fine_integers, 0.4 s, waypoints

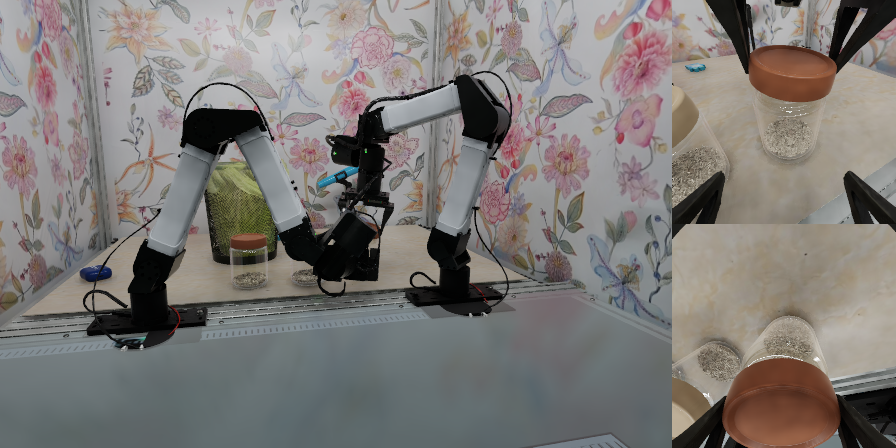R 174 -152 126, 9 8 -99, -34 -93 -11, 84. L 94 -102 68, 87 -43 -23, -44 -90 -2, 94. Camera -796 123 331, 96 -20 -19, -21 -98 0
17435,-15226,12586,-29950,5297,-1164,8352,9415,-10198,6786,22071,-5287,17574,9390

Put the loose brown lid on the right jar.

17673,-15213,11196,-30537,5404,-454,6818,9417,-10184,6757,22074,-5292,17575,9460
